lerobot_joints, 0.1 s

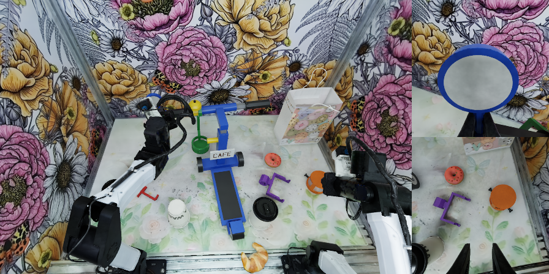R joints -11 49 64 -70 -1 -2, 204 -342 238, 57 -9 -81, -16 -99 0, 26. L joints -18 87 61 25 -25 -20, 477 224 321, 99 12 -1, 11 -93 35, 10. Camera -109 72 860, 64 -2 -77, -3 -100 0
{"right_j1.pos": -11.3, "right_j2.pos": 48.6, "right_j3.pos": 64.1, "right_j4.pos": -70.4, "right_j5.pos": -0.8, "right_j6.pos": -1.6, "right_grip.pos": 28, "left_j1.pos": -18.0, "left_j2.pos": 86.6, "left_j3.pos": 60.7, "left_j4.pos": 25.5, "left_j5.pos": -25.2, "left_j6.pos": -20.4, "left_grip.pos": 11}

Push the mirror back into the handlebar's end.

{"right_j1.pos": -0.7, "right_j2.pos": 53.8, "right_j3.pos": 67.2, "right_j4.pos": -66.6, "right_j5.pos": 5.1, "right_j6.pos": -4.3, "right_grip.pos": 34, "left_j1.pos": -18.3, "left_j2.pos": 86.6, "left_j3.pos": 60.7, "left_j4.pos": 25.4, "left_j5.pos": -23.8, "left_j6.pos": -20.9, "left_grip.pos": 47}
